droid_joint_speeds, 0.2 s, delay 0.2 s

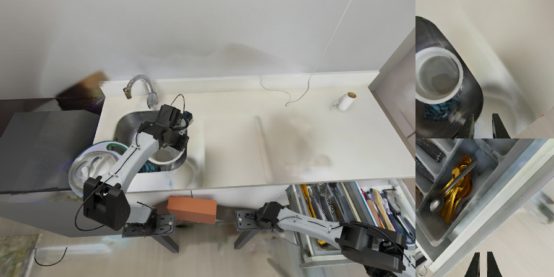R joints -125 143 114 -76 -21 -78, -187 -604 177, 44 -1 -90, -69 -65 -33, 9. L joints -24 76 66 -51 6 10, 290 80 366, 39 -29 -87, -58 -81 0, 20. Camera -196 -1 1122, 55 -3 -84, -5 -100 0

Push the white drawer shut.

[-0.06, 0.08, 0.11, -0.05, -0.02, 0.04, 0.90, 0.00, 0.00, 0.00, 0.00, 0.00, 0.00, 0.78]
